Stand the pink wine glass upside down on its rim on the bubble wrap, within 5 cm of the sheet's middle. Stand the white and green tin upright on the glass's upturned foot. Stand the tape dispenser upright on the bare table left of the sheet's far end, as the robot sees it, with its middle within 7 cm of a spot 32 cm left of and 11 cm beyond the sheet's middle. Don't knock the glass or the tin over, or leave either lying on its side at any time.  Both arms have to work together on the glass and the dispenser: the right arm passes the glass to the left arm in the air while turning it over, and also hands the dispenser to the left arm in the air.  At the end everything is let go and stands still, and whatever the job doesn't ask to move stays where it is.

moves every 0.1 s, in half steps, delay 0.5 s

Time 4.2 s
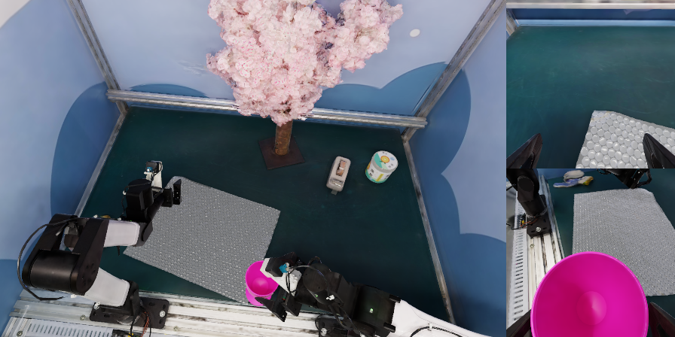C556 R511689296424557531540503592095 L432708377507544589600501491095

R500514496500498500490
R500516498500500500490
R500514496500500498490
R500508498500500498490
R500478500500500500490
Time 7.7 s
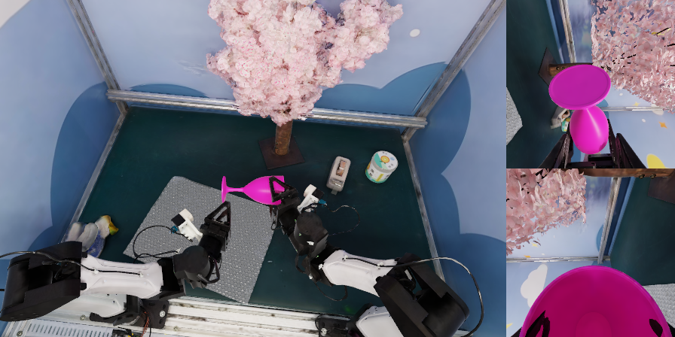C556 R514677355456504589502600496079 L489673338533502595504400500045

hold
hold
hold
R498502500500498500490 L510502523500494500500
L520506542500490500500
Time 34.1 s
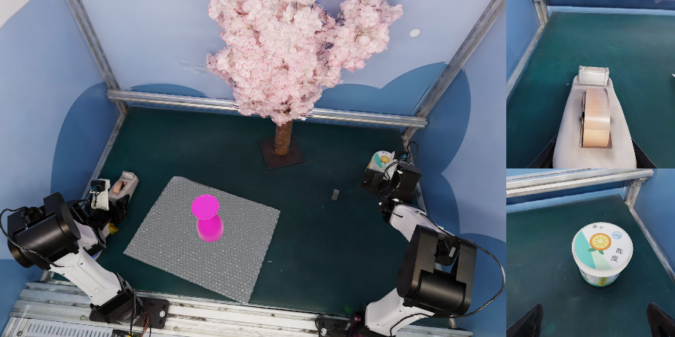C556 R608698378522558578596503471094 L394719368515539591599497485057

R496502500 L482510498498488504490
R496502500 L484510498498490504490
R496502500 L486508497496490502490
R496502500 L486508499496492502490
L488508499496494502490
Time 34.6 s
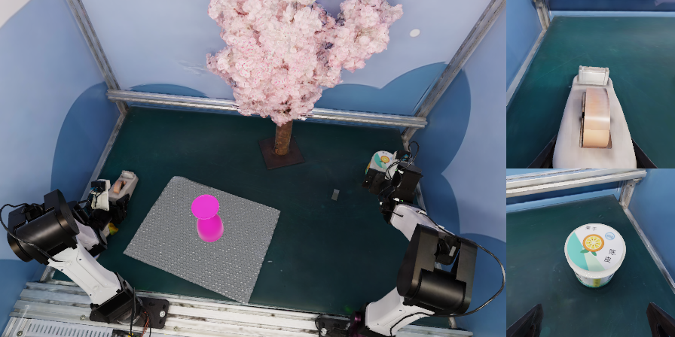C556 R610698378524558578595502469094 L393719369514538591599499485057

L490508497496494502490
L492508499496496502490
L492508499
L494508499
L494508499
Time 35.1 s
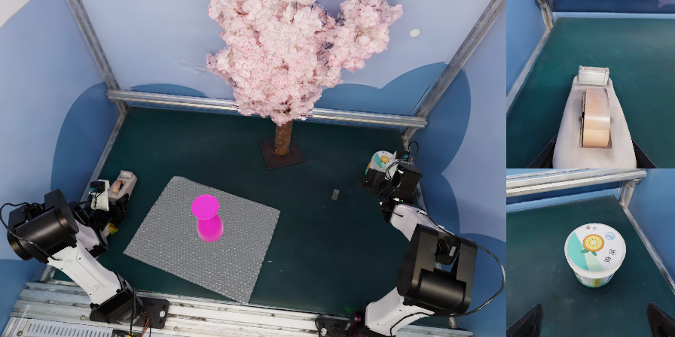C556 R610698378524558578595502469094 L393719369512537592599499488057

L494508499
L494508499
R508514517 L494506499496496502539
R516526537 L494506497496496502539
R524536560 L498506496498498500533
R525536572 L516502494499508492500
R527528574506500499500 L522492482501512490500
R525524570508500499500 L523482466501512490500
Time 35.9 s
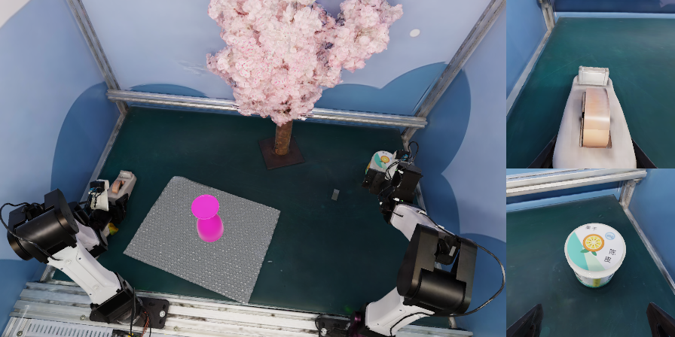C556 R610698378524559577595502469094 L392719369510538592599500489063

R522522564508500499500 L523472451501512490500
R520522558506500499500 L527466443501512490500
R517516547 L528462441501514490500
R513510535 L532460439499516488500
R508500519 L538452438498518484500
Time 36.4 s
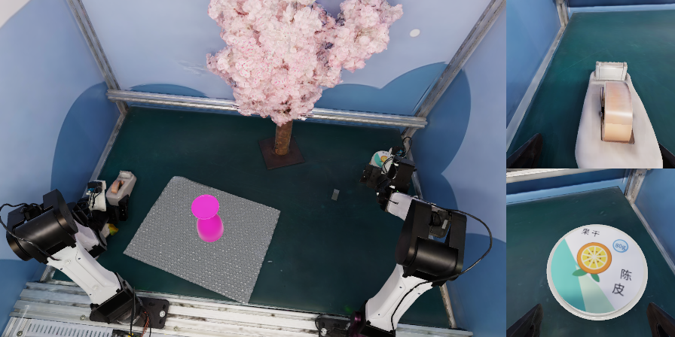C556 R614709391524561576595501469094 L387720367503540592600504495095

R505496512 L546446439498518482500
R503494506504500500495 L553452445496520478500
R503496506504500500495 L553460451494520477500
R502496504502500500490 L551482469493520475500
R502498504502500502490 L549496483496518476500
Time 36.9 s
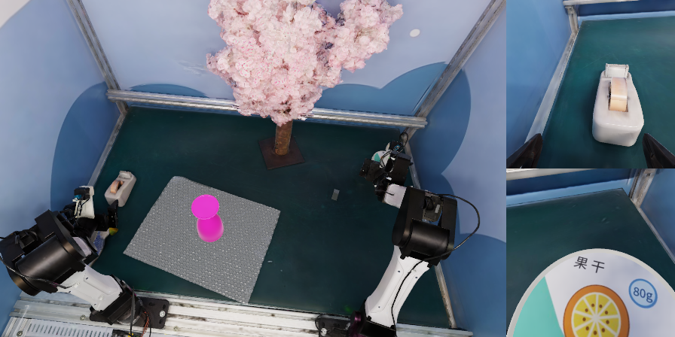C556 R617713399524560577595501469094 L383709357498537593600509499095

R502500502500500502490 L547506491498518476500
R500500502500500502490 L542500496502516482500
R498474500500500500490 L536494498505514485500
R496448500500498500490 L532490501507514487500
R472410483500492502495 L528490501505512487500
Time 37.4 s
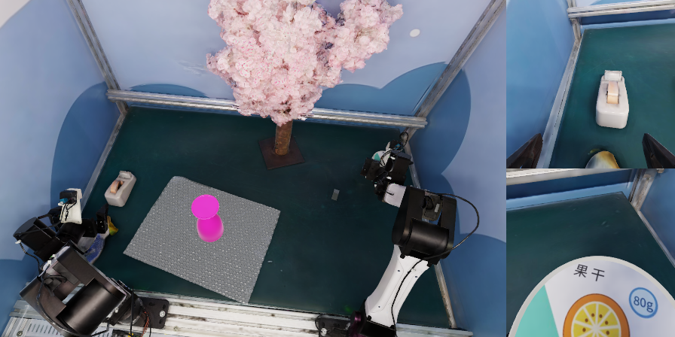C556 R617713400524559577595501469083 L384701349500540592600508497095

R446372465502484500495 L522490502505510491500
R410356441506472499495 L516490500503506494500
R380364423510462497505 L508492501
R357400412504454500500 L504496502
R350432406498452500500
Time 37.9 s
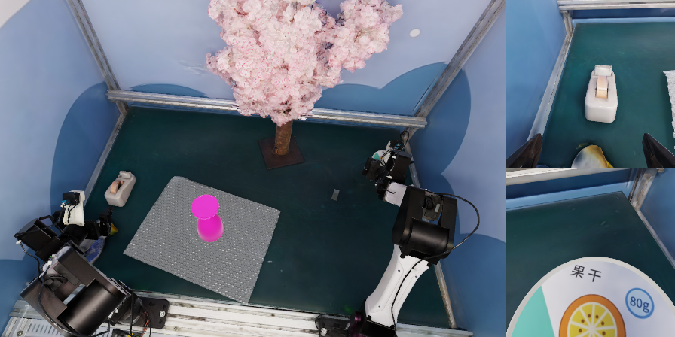C556 R617712399523561576595502470080 L387702348505541591600502493095

R354444404496452500500
R355440400498454498500
R357438400500454498500
R357440398502454500500
R359450395500454500500
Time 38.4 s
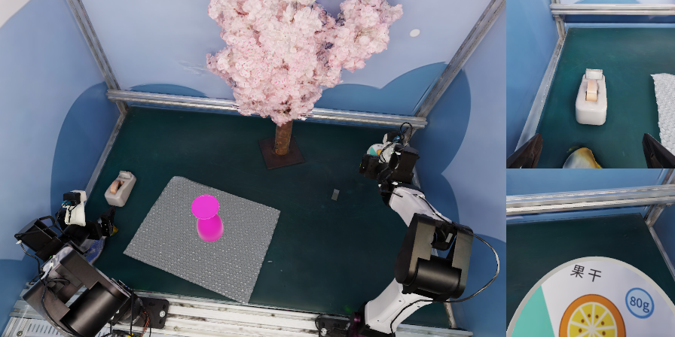C556 R598689387507558581599503490080 L390701348509539592600500490095

R361460393498456500500
R361466391496456498500
R365470391496456498500
R369474390496458498500
R373478390496460498500
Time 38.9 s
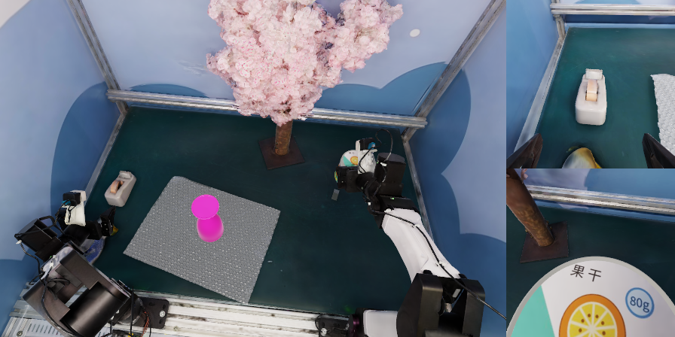C556 R573678372485557581599502516080 L390701348509539592600499490095

R375478392496462498500
R379476395498466498500
R384470401498468500500
R386458407502470502500
R389448413505472506500
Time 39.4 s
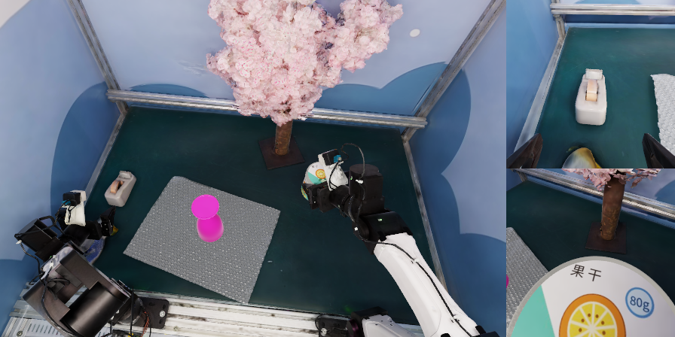C556 R541669352458557570586502550080 L390701348509539592600499490095

R389450416505474506500
R411462436502480504500
R433472454502488504500
R472476479
R493476495504504504500
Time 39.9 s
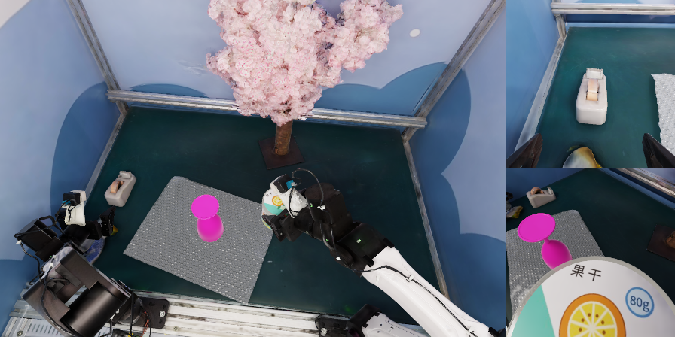C556 R513666331439560552566502575080 L389701348509539592600500491095

R504474502505506506500
R504472504505506506500
R504476502505506506500
R502476502505504506500
R502478500505504506500
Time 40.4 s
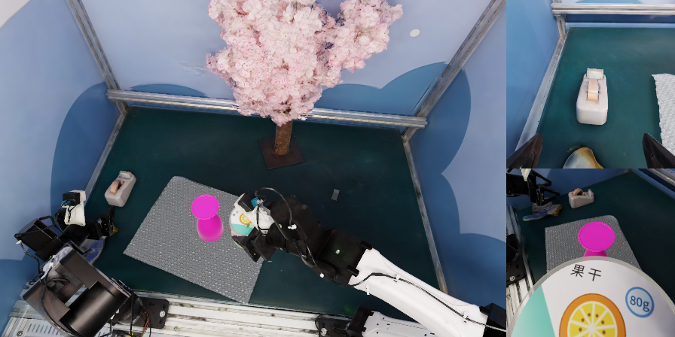C556 R499665321433561543555503583080 L389701348509539592600500491095

R502480500503502506500
R502482498
R502486498
R502492500
hold
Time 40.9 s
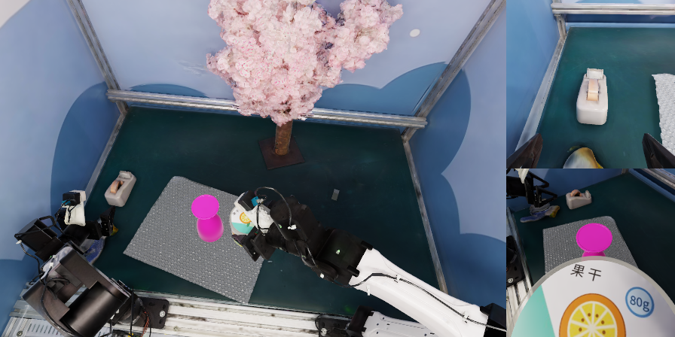C556 R499664322434560544557502582080 L389701348509539592600500491095

hold
hold
R481504512
R464504526
R430508549
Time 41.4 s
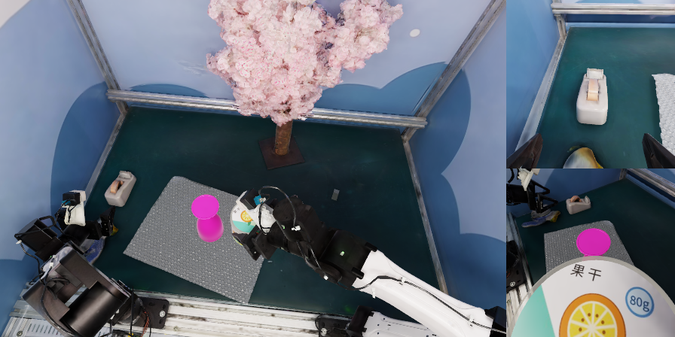C556 R499661321433558546558502582080 L389701348509539592600500491095

R404512568
R387514581
R380510586
R391508577
R404510568505500506500
R440522540
R466532521
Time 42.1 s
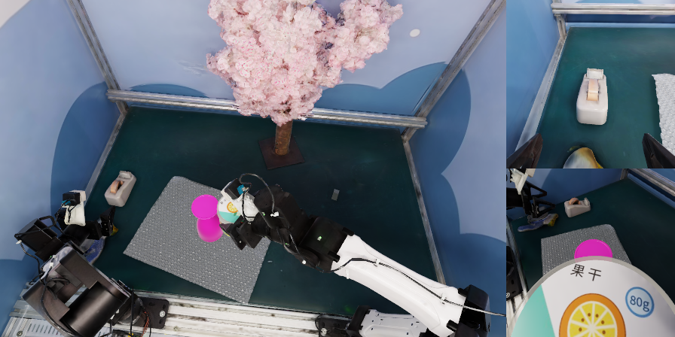C556 R487663331434561545558502582080 L389701348509539592600500491095

R485536508
R490538505
R494550501
R496556500497498494500
R496554500497498494500
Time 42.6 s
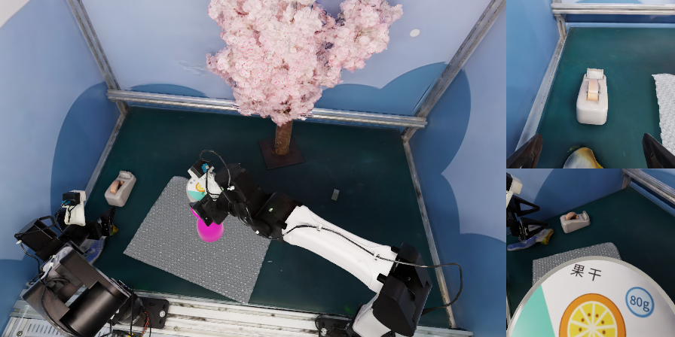C556 R471665342433559546558502582080 L389701348509539592600500491095

R496554500
R498550500
R498546498497498494500
R498542500497500494516
R498540500497500494516
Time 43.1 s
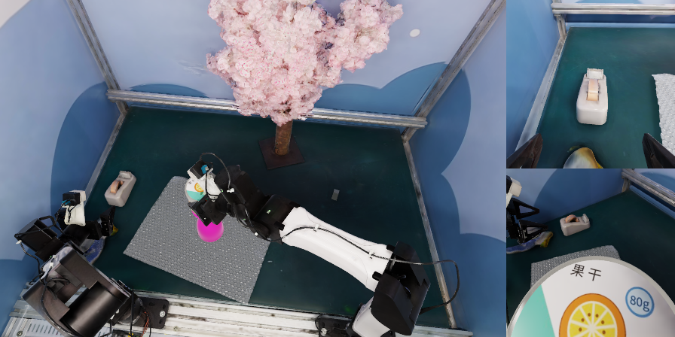C556 R470667343432557547558502582080 L389701348509539592600500491095

R498542498495498494511
R500544498495498492500
R502548496493498491500
R504544496493498491500
R517520486495500492500
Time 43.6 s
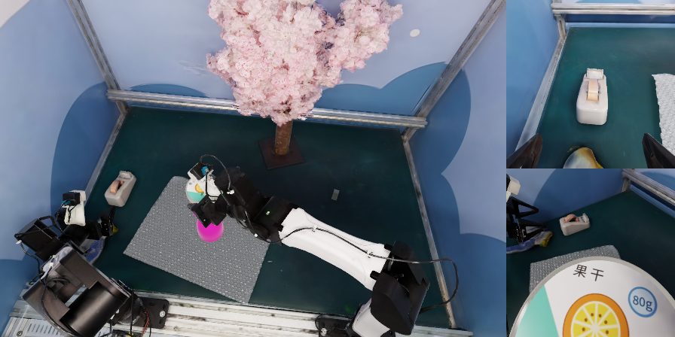C556 R470668343432556547558502582089 L389701348509539592600500491095

R530490477
R552460461
R575440444
R586420437
R586410435
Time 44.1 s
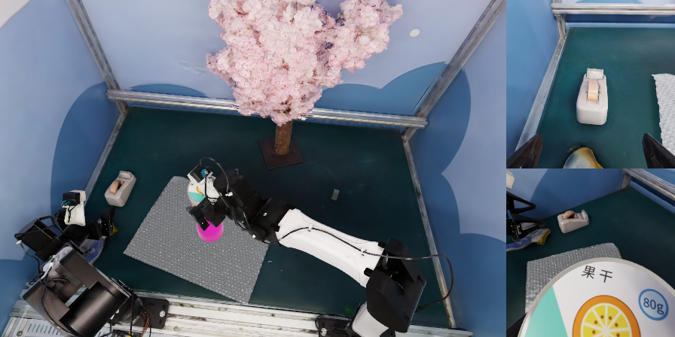C556 R470673343433558546558502581094 L389701348509539592600500491095

R573432445
R562460454
R541490470495498492500
R526504479493498493500
R517504486495498494500
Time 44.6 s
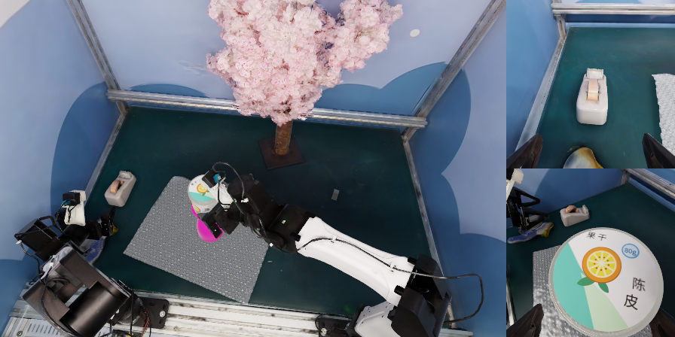C556 R481663335432557547558502581094 L389701348509539592600500491095

R515498490
R513496493
R513494493
R509492493
R507490493
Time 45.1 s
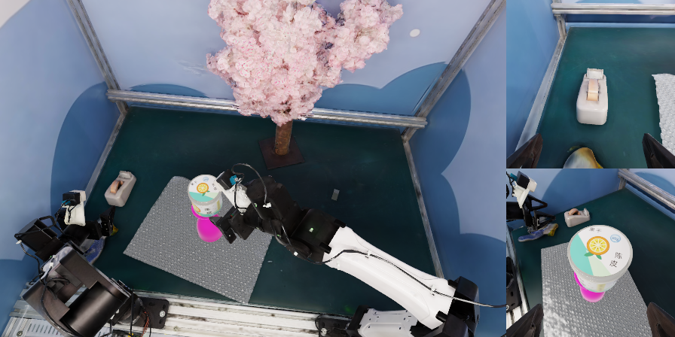C556 R487658331433558546558502581094 L389701348509539592600500491095

R504492496
R502496498
hold
hold
hold
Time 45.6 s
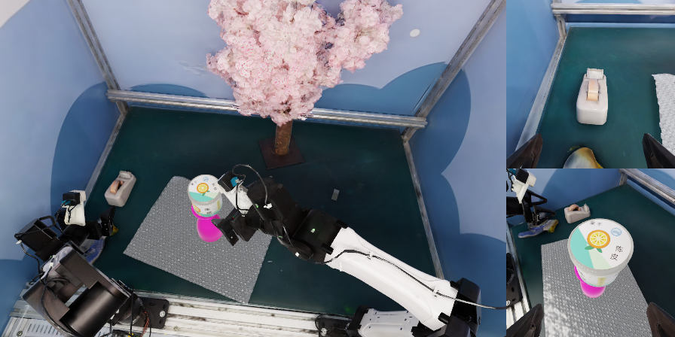C556 R488658330433559546558502582094 L389701348509539592600500491095

hold
hold
hold
hold
hold
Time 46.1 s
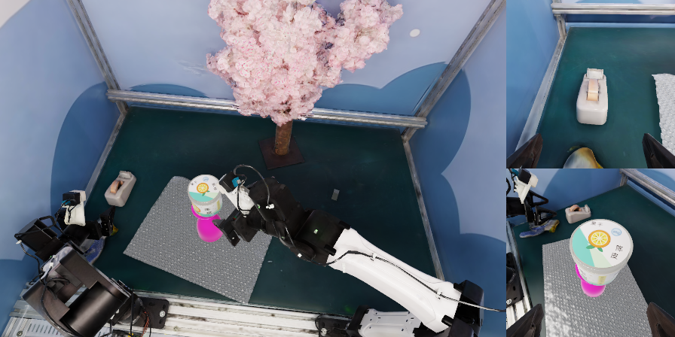C556 R489658329433559545557502582094 L389701348509539592600500491095

hold
hold
hold
hold
hold
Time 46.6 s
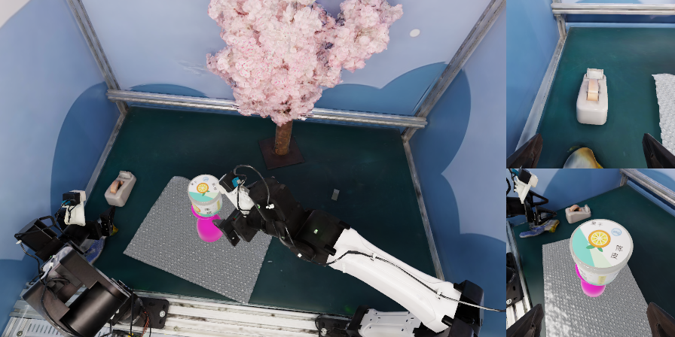C556 R489658329433559545557502582094 L389701348509539592600500491095

done
